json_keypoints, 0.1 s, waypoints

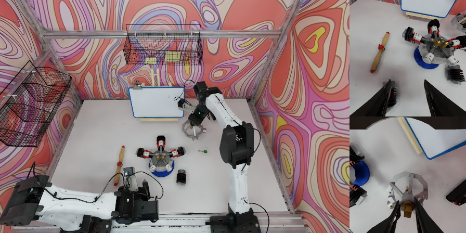R 451 -157 136, 14 25 -96, 85 -53 -1, 28. L 143 99 109, 77 3 -64, 13 -99 11, 61. Camera -124 -58 881, 64 0 -77, -1 -100 0
{"right": {"points": [434.6, -186.9, 251.4, 431.2, -144.5, 136.6, 471.5, -170.0, 135.9]}, "left": {"points": [51.0, 95.5, 185.9, 148.3, 59.2, 113.4, 137.9, 139.2, 104.7]}}

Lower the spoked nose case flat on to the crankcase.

{"right": {"points": [417.2, -170.1, 289.6, 431.3, -135.3, 175.1, 447.1, -147.5, 175.1]}, "left": {"points": [37.7, 119.3, 177.2, 129.6, 85.3, 96.7, 115.6, 165.4, 88.3]}}
